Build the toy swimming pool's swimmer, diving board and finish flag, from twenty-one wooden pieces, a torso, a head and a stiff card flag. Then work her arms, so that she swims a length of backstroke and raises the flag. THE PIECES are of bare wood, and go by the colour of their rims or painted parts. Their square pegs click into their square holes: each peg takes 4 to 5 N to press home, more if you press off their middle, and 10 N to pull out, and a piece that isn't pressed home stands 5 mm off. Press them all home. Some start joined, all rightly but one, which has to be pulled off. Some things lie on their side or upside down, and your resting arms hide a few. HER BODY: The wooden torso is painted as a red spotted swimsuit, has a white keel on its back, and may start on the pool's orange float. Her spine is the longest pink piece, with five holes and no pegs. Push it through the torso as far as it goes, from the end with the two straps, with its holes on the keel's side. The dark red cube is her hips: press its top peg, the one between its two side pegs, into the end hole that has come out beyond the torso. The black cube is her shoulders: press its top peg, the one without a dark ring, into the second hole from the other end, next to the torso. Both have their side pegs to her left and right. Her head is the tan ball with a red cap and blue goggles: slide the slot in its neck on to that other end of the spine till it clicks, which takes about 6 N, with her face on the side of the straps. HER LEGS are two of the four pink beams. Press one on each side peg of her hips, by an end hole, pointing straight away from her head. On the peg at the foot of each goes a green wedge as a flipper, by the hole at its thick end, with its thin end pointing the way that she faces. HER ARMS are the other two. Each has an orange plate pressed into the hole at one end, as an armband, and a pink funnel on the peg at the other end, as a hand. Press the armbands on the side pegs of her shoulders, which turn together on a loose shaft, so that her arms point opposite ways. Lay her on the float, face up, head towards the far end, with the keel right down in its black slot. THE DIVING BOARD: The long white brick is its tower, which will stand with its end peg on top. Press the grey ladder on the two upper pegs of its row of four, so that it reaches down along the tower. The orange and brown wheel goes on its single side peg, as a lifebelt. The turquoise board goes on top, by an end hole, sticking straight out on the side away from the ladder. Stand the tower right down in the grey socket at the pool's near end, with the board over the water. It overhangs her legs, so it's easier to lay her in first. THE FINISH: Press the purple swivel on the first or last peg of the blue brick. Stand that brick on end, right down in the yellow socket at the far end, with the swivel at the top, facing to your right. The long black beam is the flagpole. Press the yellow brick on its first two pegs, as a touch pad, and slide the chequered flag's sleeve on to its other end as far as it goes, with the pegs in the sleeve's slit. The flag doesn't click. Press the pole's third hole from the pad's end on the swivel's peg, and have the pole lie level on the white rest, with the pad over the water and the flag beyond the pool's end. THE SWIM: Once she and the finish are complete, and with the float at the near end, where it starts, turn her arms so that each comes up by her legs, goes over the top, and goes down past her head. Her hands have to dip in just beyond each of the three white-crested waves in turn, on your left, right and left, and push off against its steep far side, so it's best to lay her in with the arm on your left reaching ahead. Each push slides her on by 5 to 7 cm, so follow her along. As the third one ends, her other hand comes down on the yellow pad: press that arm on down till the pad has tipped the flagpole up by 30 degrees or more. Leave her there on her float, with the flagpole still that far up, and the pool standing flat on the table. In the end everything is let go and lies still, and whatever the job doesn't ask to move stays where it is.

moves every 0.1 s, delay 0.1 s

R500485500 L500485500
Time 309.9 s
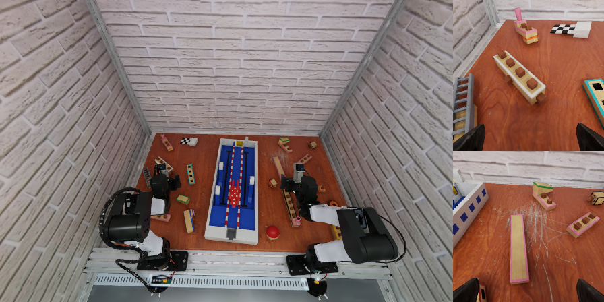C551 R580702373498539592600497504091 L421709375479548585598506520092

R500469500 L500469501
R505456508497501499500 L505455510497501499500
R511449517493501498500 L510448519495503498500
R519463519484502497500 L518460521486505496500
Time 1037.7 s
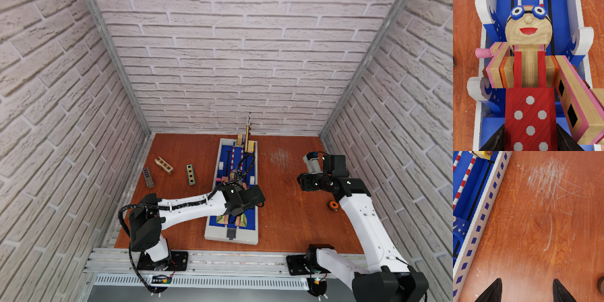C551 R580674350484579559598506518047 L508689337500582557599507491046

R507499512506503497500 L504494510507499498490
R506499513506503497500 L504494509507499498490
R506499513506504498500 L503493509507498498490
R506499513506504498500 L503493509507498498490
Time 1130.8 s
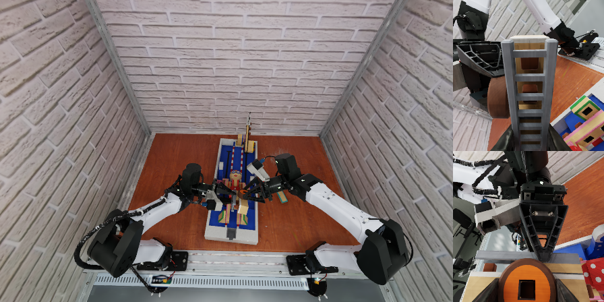C551 R513663325406528482503563578050 L507671325598513484479574436031

R503512484488496497490 L502488509506496498490
R503516480485495496490 L502484513508494497490
R503519478483495495490 L502480515510494496490
R503521475482494494490 L502478517511493496490
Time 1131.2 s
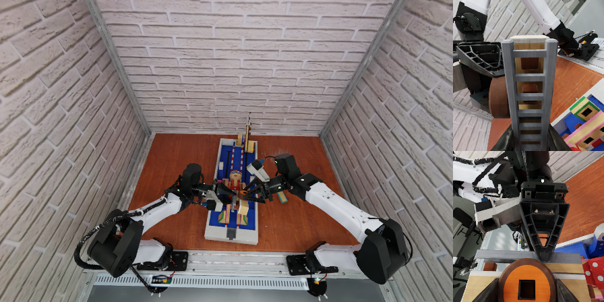C551 R513663325406528481503563577050 L507671325598513483479574436031

R504523473480494494490 L502475519512492495490
R504524472479493494490 L502472520513491495490
R504525470478493493490 L502470522515491494490
R504526469477493493490 L502468523516491494490
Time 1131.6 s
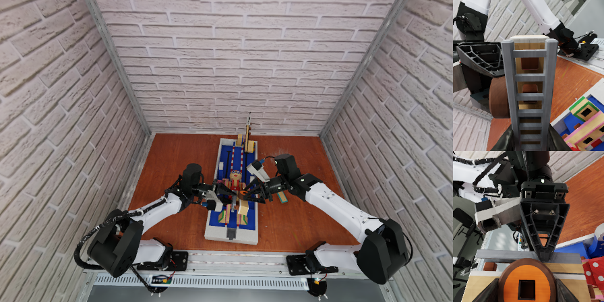C551 R513663324406527481503564577050 L507671325598513483479574436031

R505527467476492492490 L502466524516490493490
R505528466475492492490 L502464526517489493490
R505527466475492492490 L502463526517490493490
R505527466476492492490 L502463526517490493490
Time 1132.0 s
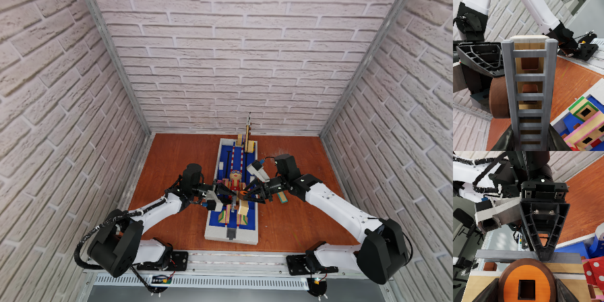C551 R513663324406527481503564577050 L507671325598514483479573436031

R505527466476492492490 L502463526517490493490
R505527466475492492490 L502463526517490493490
R505527466476492492490 L502463526517490493490
R505527466476492492490 L502463526517490493490
R505527466476492492490 L502463526517490493490
R505527466476492492490 L502463526517490493490
R503523476480495493490 L502472521515492494490
R501518486485498495490 L501481517513494495490
R502524480482497493490 L501474523516491494490
R503529475479496492490 L501468527518490493490
R504533472477495490490 L501464529520489493490
R504533471477495490490 L501463529518488493490
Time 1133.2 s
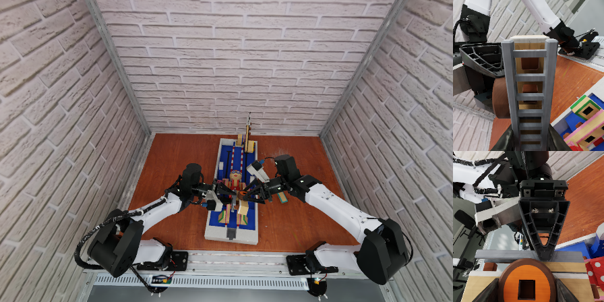C551 R513664324405526481502565576050 L507671326598513484479575437031

R505536469476494488490 L501460531520488492490
R505538467474494487490 L501457533521487492490
R505538467474494487490 L501457533521487492490
R505539467474495489490 L501457533521487492490
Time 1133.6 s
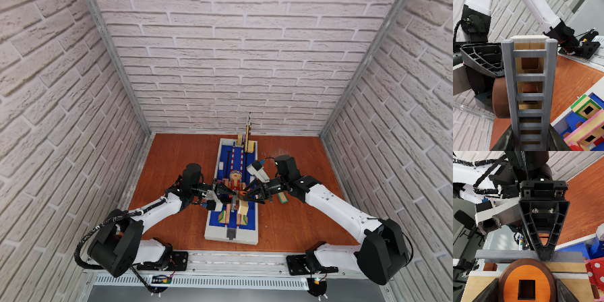C551 R513664324405526481502565576050 L507671326598513484479575437031

R505540468474497490490 L501457533521487492490
R505539468472496489490 L501457533521487492490
R505538468470494488490 L501456533520487492490
R505536468470492486490 L501456533520487491490
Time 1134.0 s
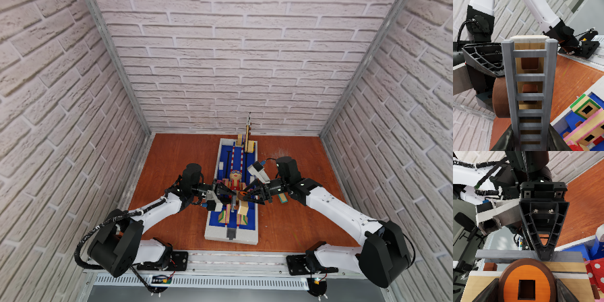C551 R513664324404524483502564576051 L507671326598514484479575438031

R505535467469491485490 L501456533520487491490
R505535466471490484490 L501456533521487491490
R506535465473490484490 L501456533522487491490
R507535464475491484490 L502456532522487491490
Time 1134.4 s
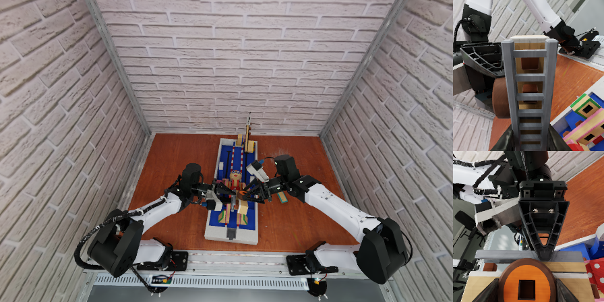C551 R512664325406526480502565576050 L507671326598513484480575437031

R507536464476492485490 L502456532521487492490
R507538464477494486490 L502457532521487492490
R507539464478495487490 L502458531520487492490
R506540465477497489490 L502457531520487492490
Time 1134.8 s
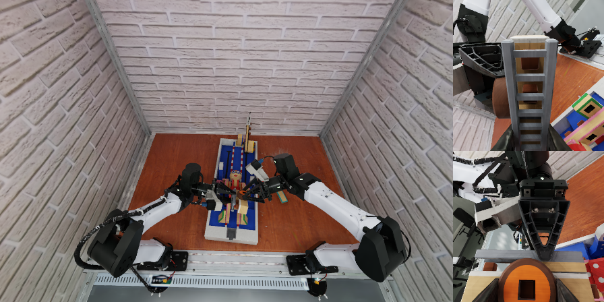C551 R513663325406527480502564577051 L507671326598513485480576438031

R506540466476498490490 L501457532519487492490
R505539467474496488490 L501458532519487492490
R505538467471493486490 L500457533519487492490
R504538467472493486490 L500457533519487492490
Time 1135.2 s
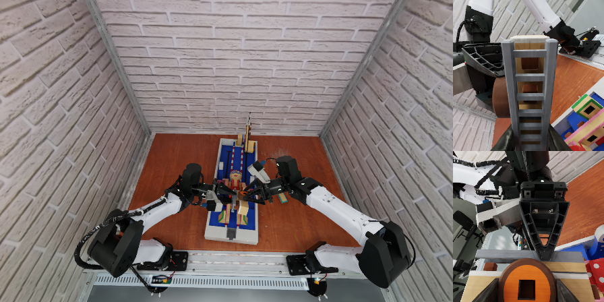C551 R513663324405525483502563577051 L507671326598513484480576439031

R504538467472493486490 L500457533519487492490
R505538466472493486490 L501457532519487492490
R505538466472493486490 L501457532519487492490
R505538466472493486490 L501457533519487492490
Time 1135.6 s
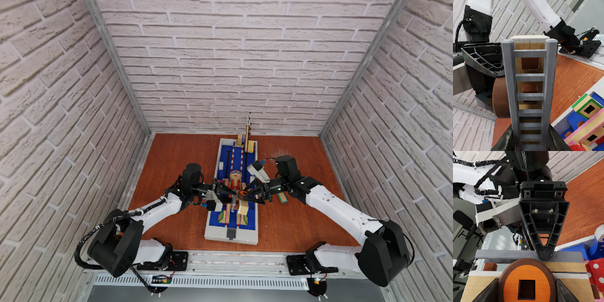C551 R513663324405525482502563577051 L507671326598513484480576439031

R505538466472493486490 L501457532519487492490
R505538467472493487490 L501457532519487492490
R505538466472493487490 L501457532519487492490
R505538466472493487490 L501457532519487492490
R505538466472493487490 L500457533519487492490
R503528477481495490490 L500470523514491495490
R502517488490497493490 L500483514508496498490
R501507495495498496490 L499493506503499500490
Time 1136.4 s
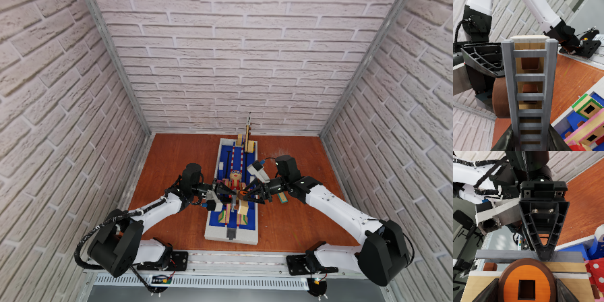C551 R513663324405526482502563577051 L507671326598513484480576439031

R500497502500499500490 L499503498498501501490
R500493504502500501490 L498509494495502502490
R500489506503500502490 L498514490492503503490
R500490506503500502490 L498513490492503503490
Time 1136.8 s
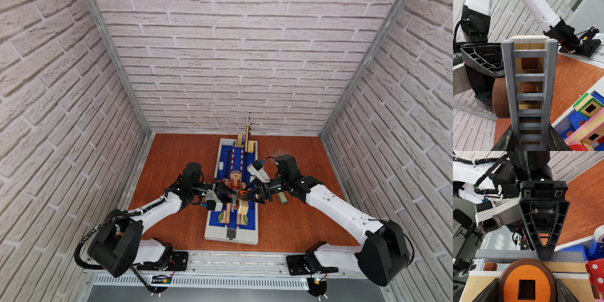C551 R513663325405526482503562578051 L507671326598514484479577440031

R500490506503500502490 L498513490492503503490
R499493502501500501490 L498509493494502502490
R499498500499499500490 L498506497496501502490
R500497501 L498506497496501502490
R500497501 L498506497496501502490
R500497501 L498506496495501502490
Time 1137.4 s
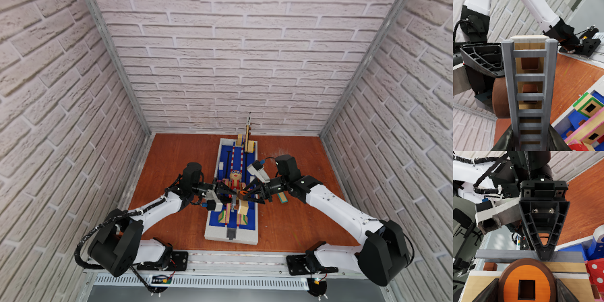C551 R513663325405526482503562578051 L507671326598514484479577440031

R500497501 L498506496495501502490
R500497501 L498506496495501502490
R500497501 L498506496495501501490
R500497501 L499506496495500501490
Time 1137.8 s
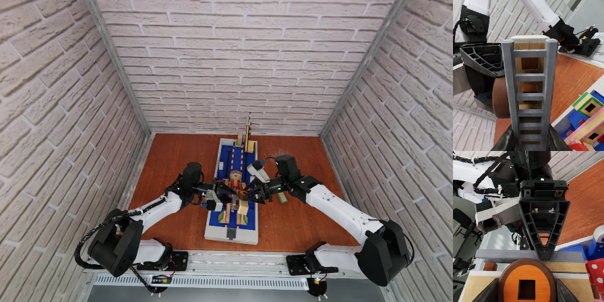C551 R513663325405526482503562578051 L507671326598514484479577440031

R500497501 L499506496495500501490
R500498501 L498506497496500502490
L498507497496500502490
L498507497496500502490
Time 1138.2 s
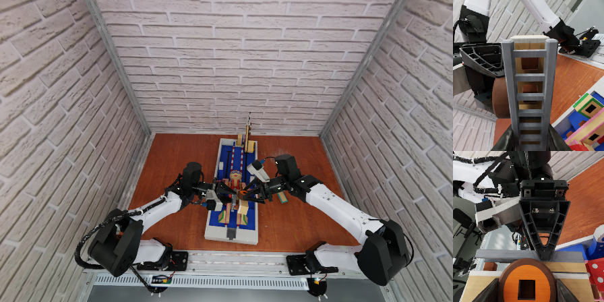C551 R513663325405527482503563578051 L507670326598514483479577440031

L499507497496500502490
L499507496496500502490
L499507497496500502490
L499507497496500502490
L499507497496500502490
L499507496496500502490
R499498499 L499507496496500502490
L499507496496500501490
L499506496497500501490
L499507496496500501490
L499507496496500501490
L499507496497500501490
L499507497497500502490
L499507497497500502490
R500500500499500500490 L499503498498500501490
R500502500 L499500499500500500490
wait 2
R500502500499500499518
R500502500499500499518
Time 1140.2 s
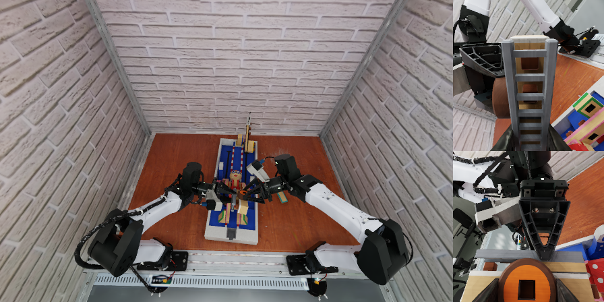C551 R513663325405527482503563578051 L507670326598514484479577439031

R500502500499500499516
R501504501
R501506501
R501506501
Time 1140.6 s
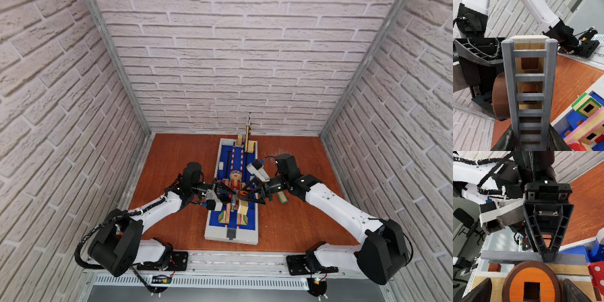C551 R513662324405526481501563578067 L507671326598514483479576439031

R512502503
R523499505
R533497506
R538498503498500497500
R537504500496499495500
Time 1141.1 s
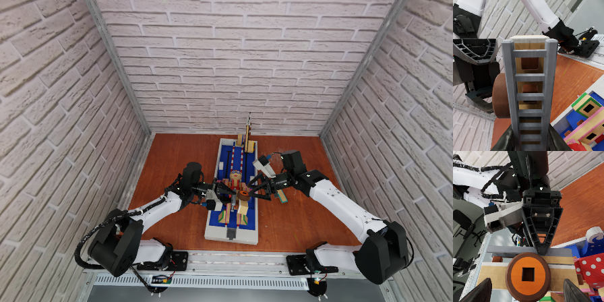C551 R520658329404525485503560580067 L507671326598514483479576439031

R535508497494499493500
R532522502488501484500
R530534507484503476500
R530545514481506468488
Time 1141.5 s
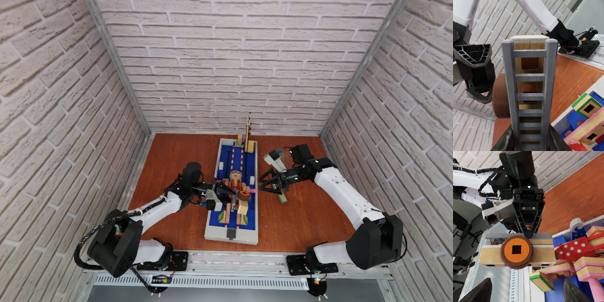C551 R530659335406532486510563577067 L507670326598514484479576439031

R532552517480508463488
R534554518480509460493
R536555520480510458500
R538555521480512456500
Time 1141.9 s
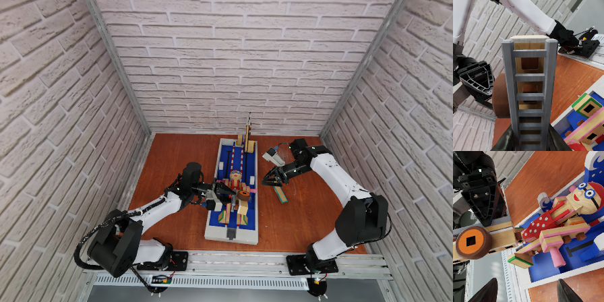C551 R536671345419557488536566566056 L507671326598514484479577439031

R540555521480513456500
R542555521481514455500
R543554521481514455500
R545553521483513454500
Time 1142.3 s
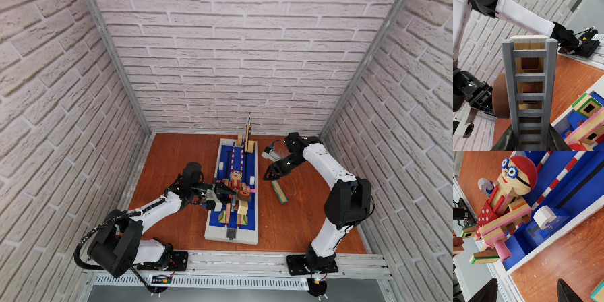C551 R545685357442581488567555550056 L507671326598514484479577439031

R546552520484513453500
R544548516485511455500
R542544512487510457500
R539536507488508462500
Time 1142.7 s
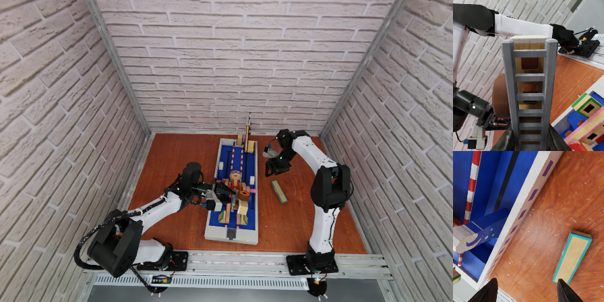C551 R554700369472595485588532536056 L507671326598514484479577439031

R536530502490507466500
R530523496491505472500
R526518491491503477500
R522515488492501482500
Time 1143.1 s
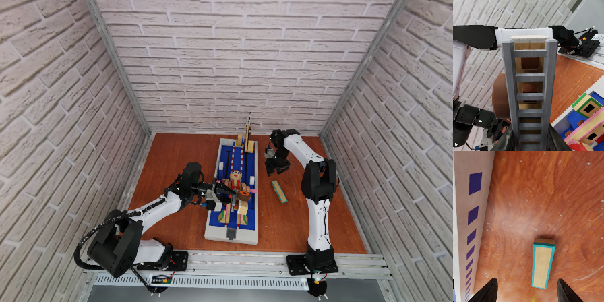C551 R560708374492598483595513528056 L507670326598514483479577439031

R519513487492500484500
R516513485492500487500
R514515485492499489500
R512514484493499490500
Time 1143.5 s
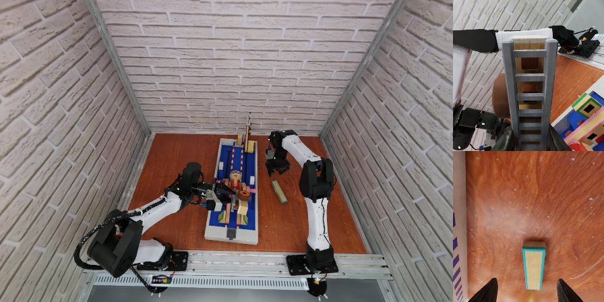C551 R561710375497598482596508526056 L507670326598514483479577439031

R512515484493498491500
R511515483492498491500
R511514484493498492500
R511512484493498492500
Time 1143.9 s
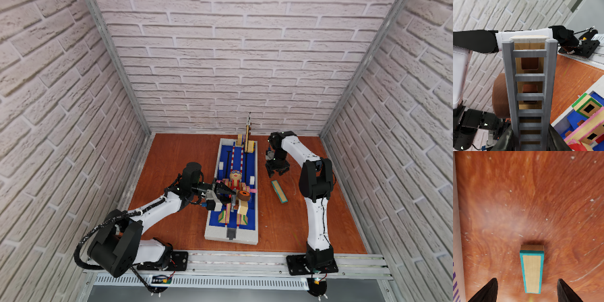C551 R562712375498598482596507526056 L507670326598514483479577439031

R511511483492498492500
R511509483492498492500
R511508483493498492500
R511508483493498492500
R511508483492498492500
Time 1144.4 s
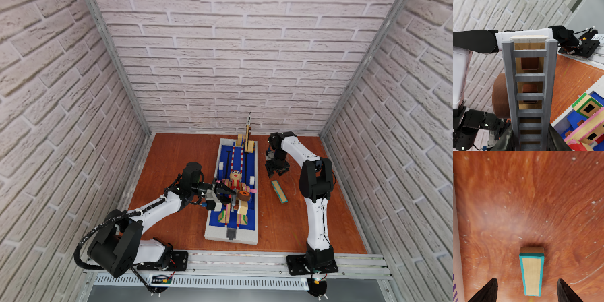C551 R562713375498598482596507526056 L507671326598514483479577439031

R511507484492498492500
R511507484493498492500
R511507484493498492500
R511507484493498492500
R511507483492498492500
R511507483492498492500
R509506484493498492500
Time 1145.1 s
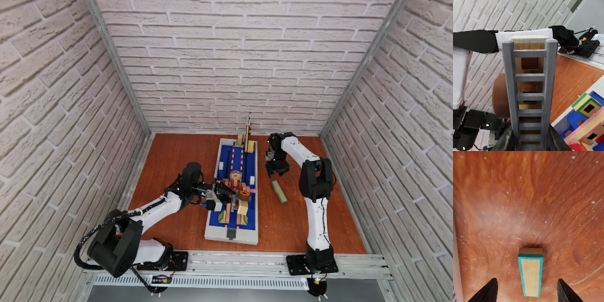C551 R562713375499598482596506526056 L507670326598514483479577439031

R508506484493499493500
R508506484493499494500
R509506484492499494500
R509505485493499494500
